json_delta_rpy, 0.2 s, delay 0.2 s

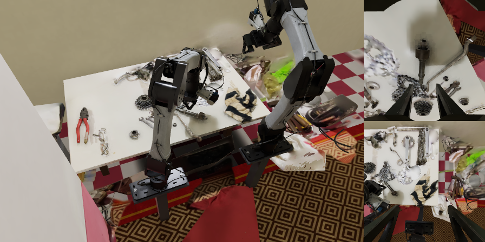R 275 -270 299, 46 3 -89, 2 -100 -2, 92. L 277 -5 81, 0 1 -100, -77 64 1, 45. Camera -441 303 856, 62 -23 -75, -35 -94 0

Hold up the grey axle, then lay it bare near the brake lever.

{"left": {"position": {"x": -0.3, "y": 0.0, "z": -0.1}, "rotation": {"roll": 0.2, "pitch": 0.1, "yaw": -0.2}, "grip": 0.48}}
